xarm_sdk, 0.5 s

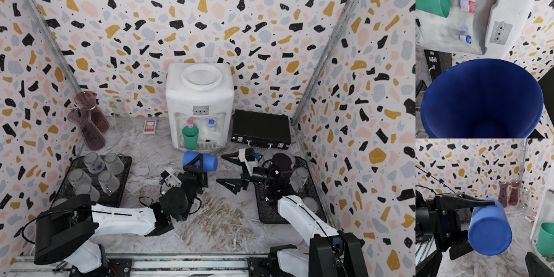R 262 -111 258, 23 97 -2, 97 -23 -4, 98. L 286 -37 252, 94 -32 7, 1 23 97, 67. Camera -127 -31 872, 65 -3 -76, -1 -100 4
right.set_servo_cartesian([261.8, -111.2, 257.9, -121.9, -87.4, 18.3])
right.set_gripper_position(845)
left.set_servo_cartesian([285.5, -37.5, 252.2, 86.1, 13.0, 70.2])
left.set_gripper_position(577)

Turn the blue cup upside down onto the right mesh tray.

right.set_servo_cartesian([263.8, -111.2, 266.0, -122.8, -89.0, 18.2])
right.set_gripper_position(850)
left.set_servo_cartesian([282.5, -29.4, 251.1, 86.3, 14.0, 70.7])
left.set_gripper_position(427)
